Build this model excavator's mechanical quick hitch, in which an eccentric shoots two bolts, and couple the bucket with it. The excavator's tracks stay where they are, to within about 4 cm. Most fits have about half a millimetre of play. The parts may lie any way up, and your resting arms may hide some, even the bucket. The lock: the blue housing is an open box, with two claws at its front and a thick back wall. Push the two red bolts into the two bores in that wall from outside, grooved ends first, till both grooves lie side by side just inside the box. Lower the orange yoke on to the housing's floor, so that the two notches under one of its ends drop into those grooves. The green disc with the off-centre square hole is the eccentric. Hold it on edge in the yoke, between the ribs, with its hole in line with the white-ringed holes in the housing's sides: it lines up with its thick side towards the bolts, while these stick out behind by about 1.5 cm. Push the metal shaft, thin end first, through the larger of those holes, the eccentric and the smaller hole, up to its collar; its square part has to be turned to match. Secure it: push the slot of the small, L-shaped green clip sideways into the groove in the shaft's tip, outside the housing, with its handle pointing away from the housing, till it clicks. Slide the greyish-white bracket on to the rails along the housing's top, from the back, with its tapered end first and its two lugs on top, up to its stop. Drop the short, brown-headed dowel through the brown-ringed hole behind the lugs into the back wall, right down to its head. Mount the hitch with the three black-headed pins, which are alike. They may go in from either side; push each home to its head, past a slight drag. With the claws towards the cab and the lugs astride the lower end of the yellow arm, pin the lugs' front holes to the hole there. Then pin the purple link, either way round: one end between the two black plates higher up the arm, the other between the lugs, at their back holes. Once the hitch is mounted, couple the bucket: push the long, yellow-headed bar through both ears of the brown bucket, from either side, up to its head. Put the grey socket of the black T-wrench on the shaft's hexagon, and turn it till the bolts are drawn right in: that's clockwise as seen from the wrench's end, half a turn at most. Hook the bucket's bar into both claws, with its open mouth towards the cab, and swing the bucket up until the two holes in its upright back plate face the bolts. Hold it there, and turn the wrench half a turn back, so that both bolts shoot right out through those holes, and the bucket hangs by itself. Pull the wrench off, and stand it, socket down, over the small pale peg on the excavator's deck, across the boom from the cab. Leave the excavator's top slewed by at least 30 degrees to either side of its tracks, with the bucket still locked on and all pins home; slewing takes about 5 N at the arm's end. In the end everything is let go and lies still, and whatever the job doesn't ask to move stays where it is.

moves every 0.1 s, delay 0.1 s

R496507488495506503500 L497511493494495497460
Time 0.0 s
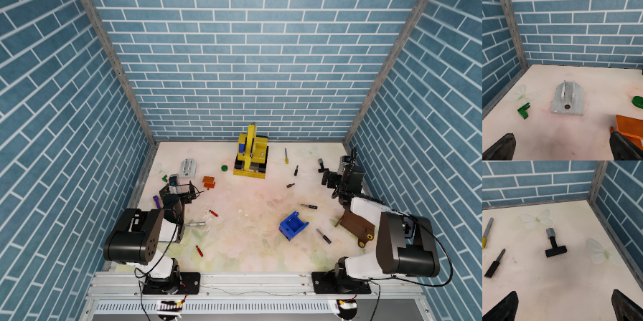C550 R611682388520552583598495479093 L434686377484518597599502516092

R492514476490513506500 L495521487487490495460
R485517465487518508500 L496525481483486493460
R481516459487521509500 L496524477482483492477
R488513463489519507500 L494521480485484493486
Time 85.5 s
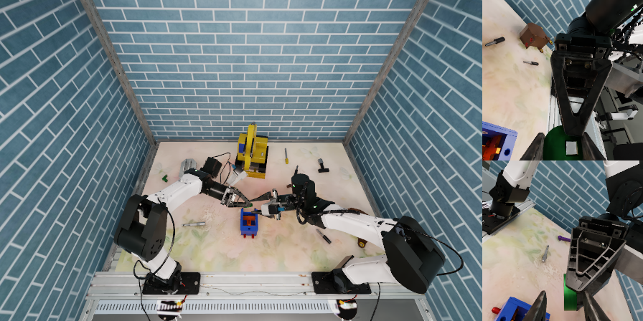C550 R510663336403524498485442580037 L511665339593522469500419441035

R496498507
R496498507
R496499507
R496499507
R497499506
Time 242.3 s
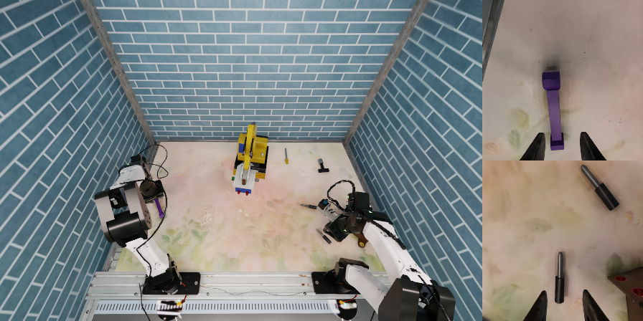C550 R590700331481595525581500559036 L408702364499599511588496548035

R512515471491504497500 L503512479488498498500
R511514472492504497500 L503510480490498498500
R509513474492503498500 L503506483492498498500
R506512476492502498500 L502503488495498498500
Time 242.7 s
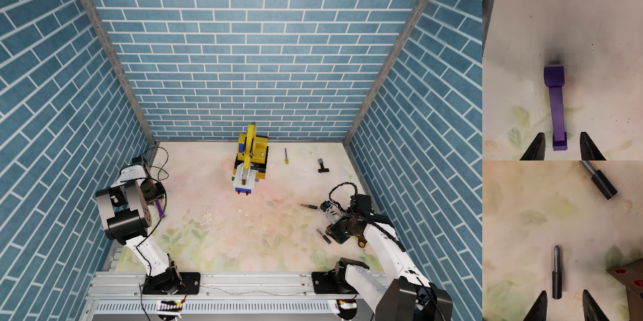C550 R592701329484595525582499557036 L408704361499600505588498548035

R505511477492502498500 L502502491496499499500
R504511477492502499500 L502502495
R505511477492502499500 L502502497
R504511477492502499500 L501502499
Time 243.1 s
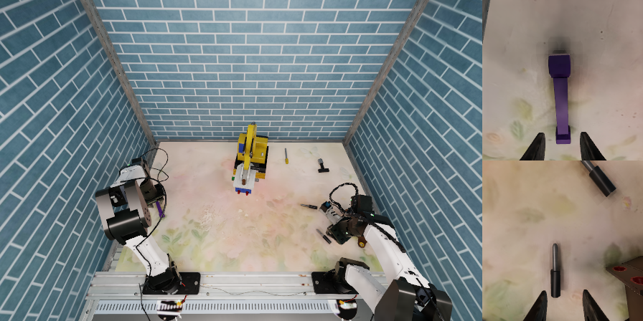C550 R593702329484596525583499556036 L409704359500600501587500549035

R503509480493501499500
R501505486495500500500
R501502492497500500500
R500501497
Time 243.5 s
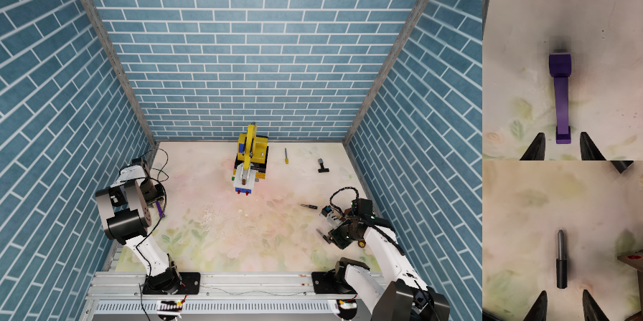C550 R594704324485597520583501556036 L409705358500600501587500549035

hold
hold
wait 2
R500505502 L500505502501499500500
R500510504501500500500 L499510503
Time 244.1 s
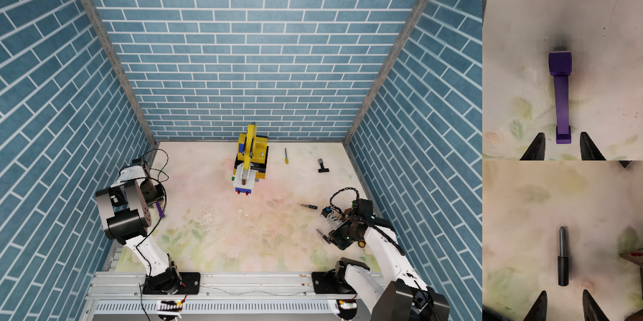C550 R594704323486597519583502556036 L409705358500600500587500549035

R500515505 L499515503501498500500
R500515506 L499516504
R501513507503500499500 L499514504
R501508508504500499500 L498509505
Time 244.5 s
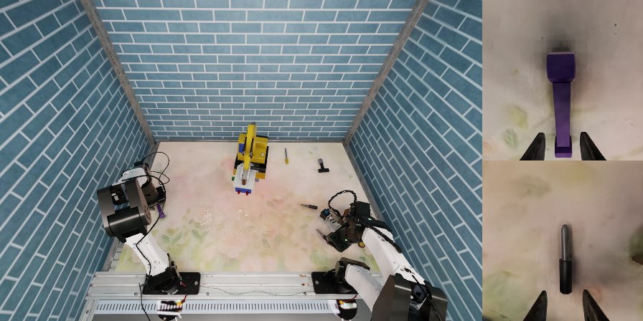C550 R594709322485597517583503556036 L409710358500600499587500550035

R501506508504500499500 L499506505
R500506507503500499500 L499506504
R500507505 L499507502
R500508504 L500508501
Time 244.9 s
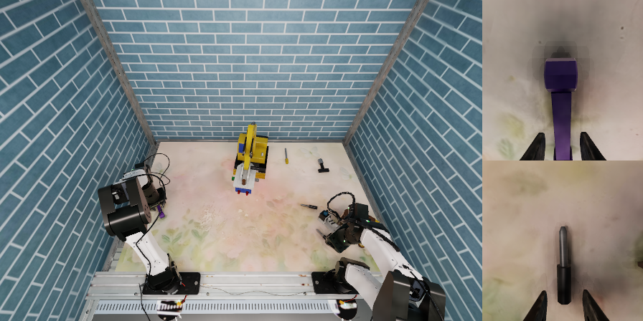C550 R594712323486597518583502556036 L409712358500600500586500550035

R500506504501501500500 L500507501
R499505503 L500506501
R500503504 L500503502
R500501504 L499501503
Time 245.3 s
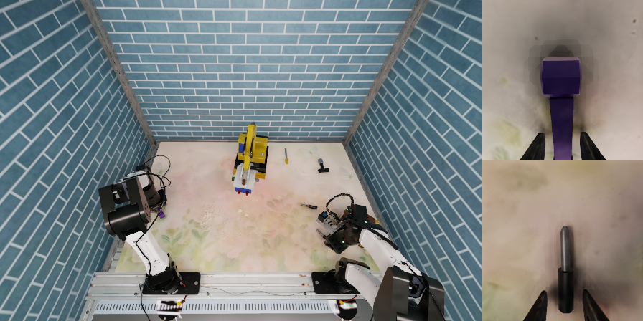C550 R594714323486597518583502556036 L409715358500600500586500550035

R500500504 L499500503
R500500504 L499500503
R500500503 L499499503
R499500503 L499500503
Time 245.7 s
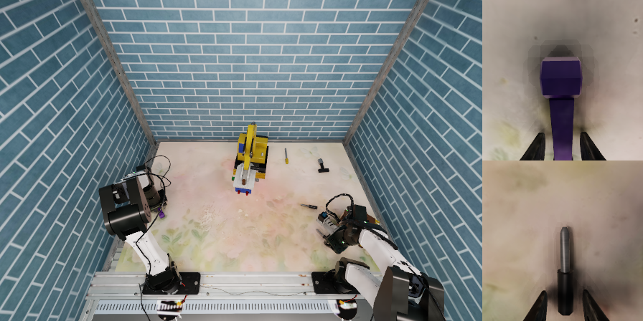C550 R594714323486597519583501556036 L409715358500600500586500550035

R499500502 L499500503
L499500503
L500500502
hold
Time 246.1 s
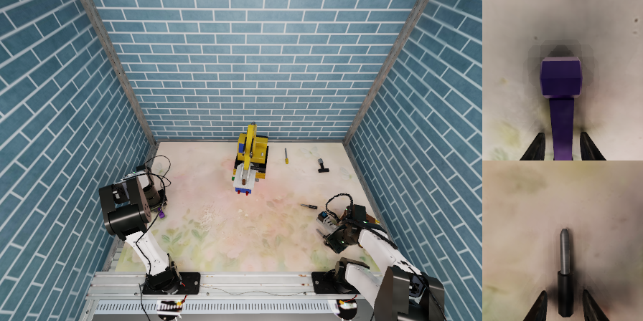C550 R593714323486597519583502556036 L409715358500600500586500550035

R500500500499500500470 L500500501500500499472
R500500500499499500470 L500500501500500500472
R500499500500499500485 L499500500499500500486
R500499501500499500494 L499500500499500500493
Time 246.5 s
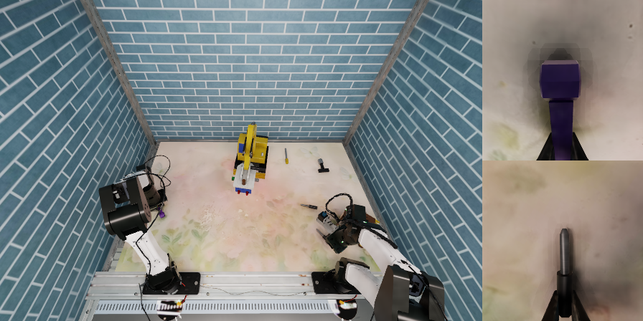C550 R593715323486597518583502555013 L409715358500600501586499551014

R500499501500499500494 L499499500499500500493
R500499501500499500494 L500500499499500500493
R496493501 L504490497
R492487501499498500490 L507480495
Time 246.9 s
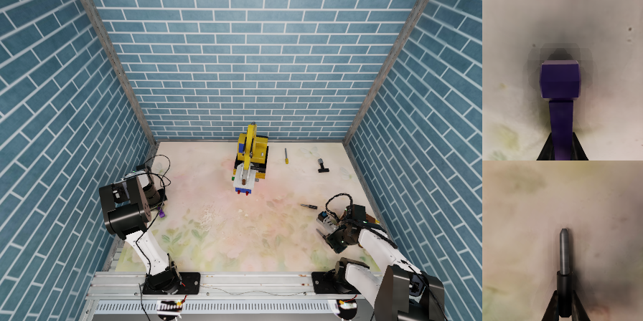C550 R593715323486597518583502555013 L409715359500600501586499551014

R482483506499494500490 L515468498503501500490
R477480513501491500490 L521457502508503501490
R478483513501492500490 L522454505511503502490
R477487512500492501490 L527455505514504503490
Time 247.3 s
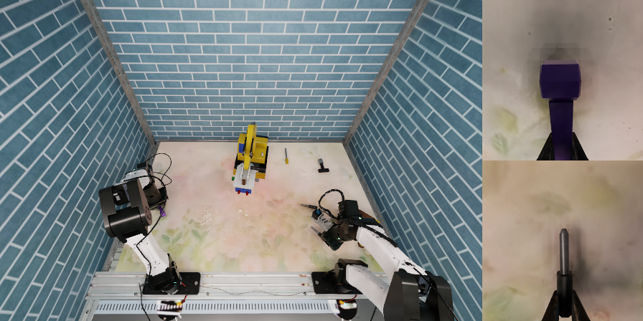C550 R587710326484597517576501565013 L412709359500600503587499550014

R475489512500491500490 L531460501513504502490
R471488514501488500490 L536462498513505502490
R480490513502493500490 L526471499511503501490
R480491514503493501490 L525471498511503501490
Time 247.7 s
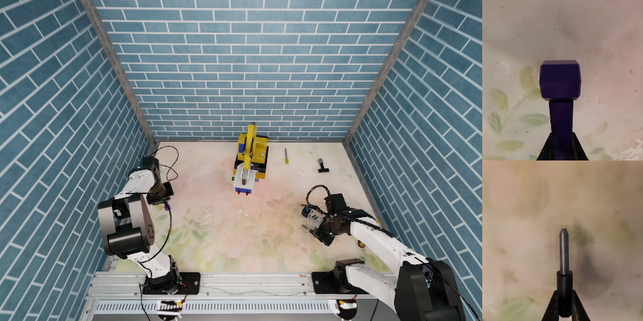C550 R578708328481597513566502575013 L420698361497599516590496544014

R477493515502491501490 L526470497512503501490
R470492518503487501490 L532465497514504502490
R478492517503491501490 L525470498512503502490
R477493516504491501490 L523470498512502502490
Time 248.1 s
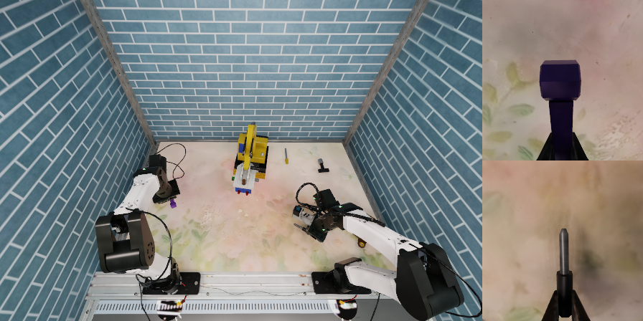C550 R571707330480597510555503583013 L429689360497596527592492539014

R475495516503489501490 L523471497512502503490
R468497517503486501490 L528466496515503504490
R477496515503490502490 L521471497513503503490
R476497515504489502490 L520470498514502503490
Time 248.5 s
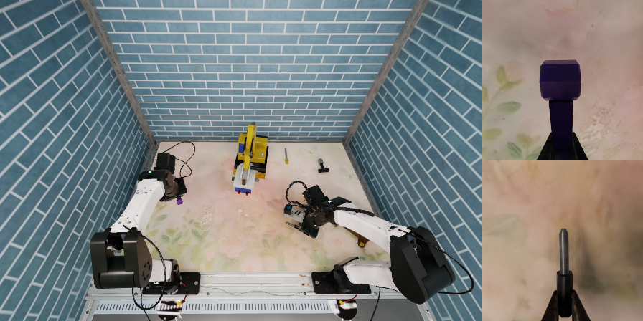C550 R563707333479598507545503589013 L438681360496592538594490534014

R474499515503488502490 L521471499514502504490
R467502515502484501490 L528466500517503505490
R475500513503488502490 L520470501515502503490
R475500513503488502490 L518469503517501503490
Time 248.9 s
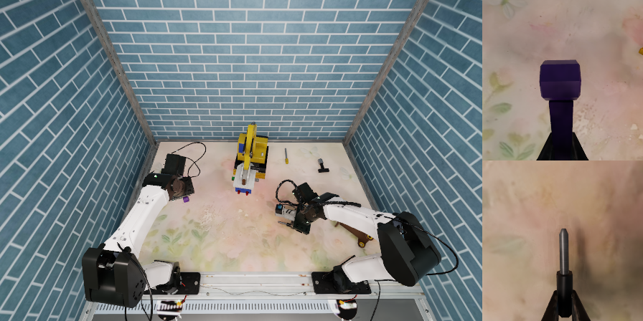C550 R556708336479598505534502594013 L446674360496588548596489527014

R474501513502488502490 L521467505518501503490
R468505514501485502490 L529462505521503504490
R476503511501489502490 L521467505518502502490
R480503509501491503490 L518465507519501501490
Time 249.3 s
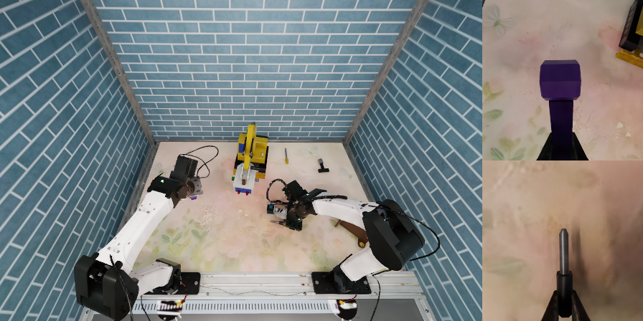C550 R548710340479598503522502597013 L455668360497581558597490520014

R481503508501491503490 L521463509520501501490
R478506508500491503490 L530458509523504501490
R482507506500492503490 L536454510525505501490
R486505504500495503490 L534452512526504500490
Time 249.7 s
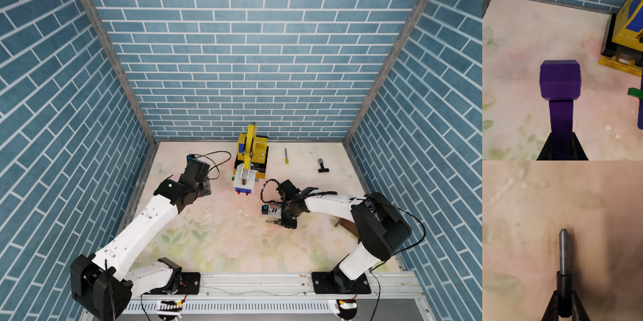C550 R544713341479598502515502599013 L464663360498574567599491513014

R490503503500496503490 L534450513527504499490
R491501502500497503490 L522457513522501498490
R493500502500498503490 L523458514522501497490
R494500501500498503490 L528460515522503498490
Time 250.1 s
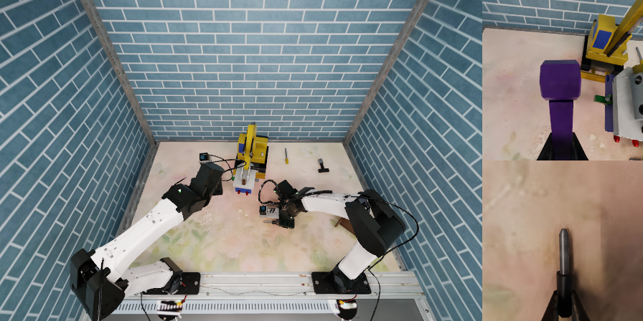C550 R542715342479598502513501599013 L474656362502562579600492504014

R495500500499498503490 L538458515523506499490
R495501499499498502490 L528463512519504498490
R496501499499498502490 L528464514520504499490
R496501499 L531462515521505499490
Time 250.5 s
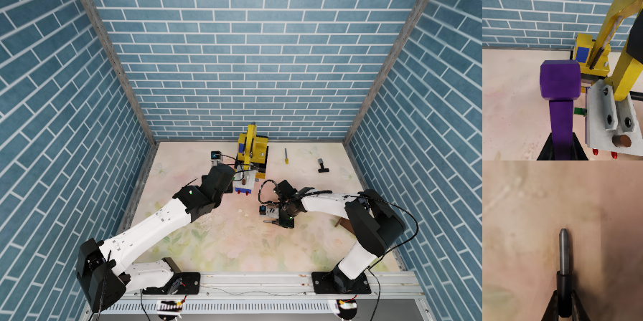C550 R542715342478598502513501599013 L484652365506551586600493497014

R496501498 L541461516522507499490
R496500498 L531466512518505498490
R497500498 L529467513518505498490
R497500499 L527466513518504498490
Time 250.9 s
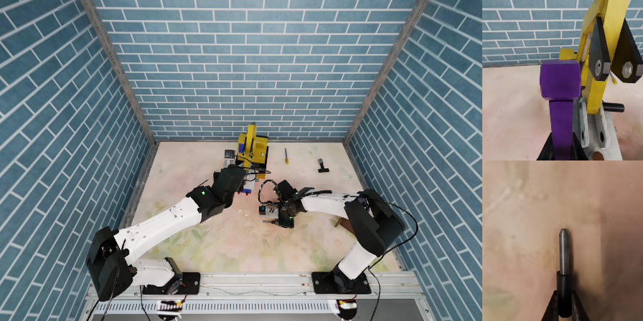C550 R542715342478597502512501599013 L495650369511541590599496489014

R498500499 L528468512518505498490
L526473511515504498490
L521473509514504497490
L517475508513503497490
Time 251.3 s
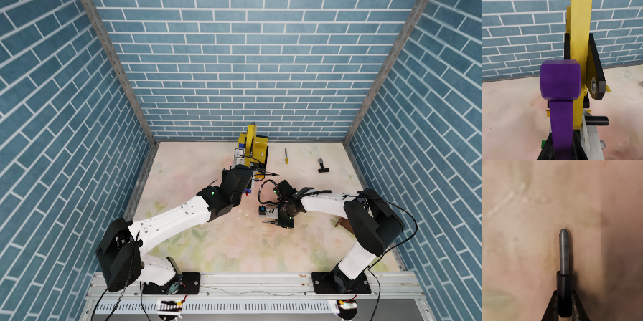C550 R541715342476597501511501599013 L503649373515533593599500484014

L512475504511502496490
L508479502509501496490
L505483501508501496490
L504488501507501497490
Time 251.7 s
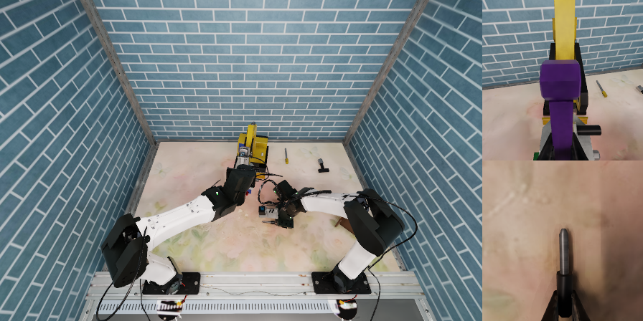C550 R541715342476597501511501599013 L506648375517529594598500483014

L504490500506501498490
L503494499505501498490
L501496498504501498490
L501494497504500498490
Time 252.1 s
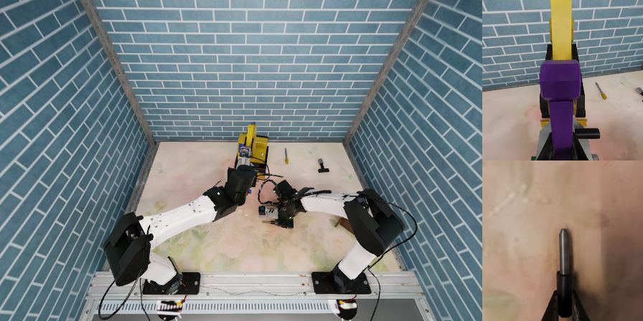C550 R541715342476597501511501599013 L507649375517527595598500482014

L501491497504500498490
L501491497504500498490
L501490498504501498490
L501490498504501498490
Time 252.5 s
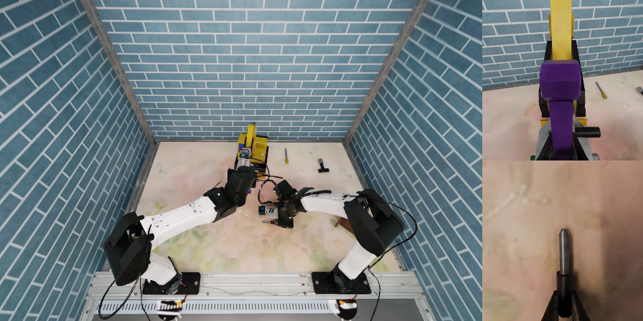C550 R541715342476597501511501599013 L507649375517527595598500482014

L501490498504501498490
L500490498504501498490
L500491498503500499490
L499491498
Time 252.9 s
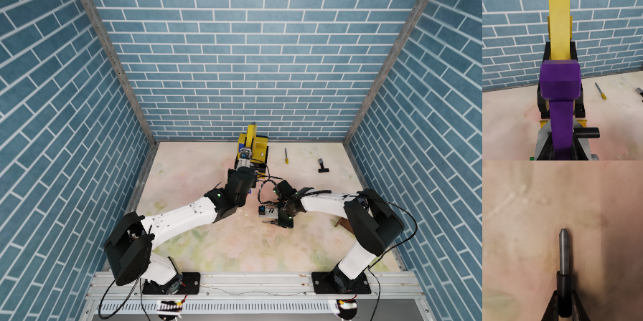C550 R541715342476597501511501599013 L507649375517526595598500482014

L499492498
L499493499
L498494499
L499497500
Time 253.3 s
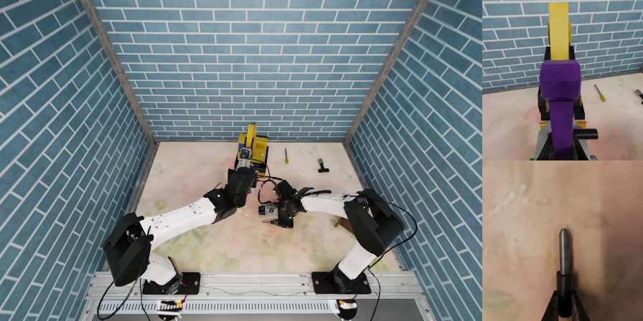C550 R541715342476597501511501599013 L507648375518524595598500482014

hold
hold
hold
R500500500500500500522
R500500500500500500522
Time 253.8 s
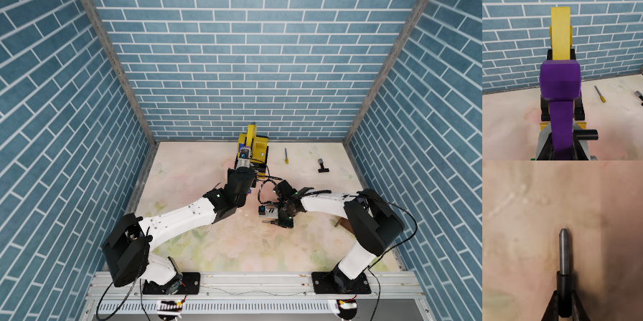C550 R541715342476597501511501599015 L507647375518524596598500482014

R500500500500501500517
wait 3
R498494501500500504500
R496489501500499507500
R492485503502498516500
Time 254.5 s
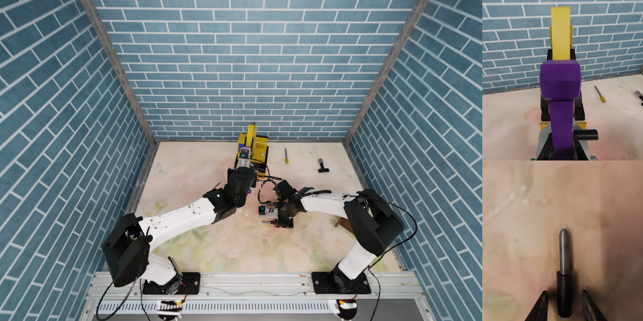C550 R541715342476597501511502599034 L507647375518524596598500482014

R489481505504497523500
R491482506506497528500
R492485504506497530500
R492488503506496530500
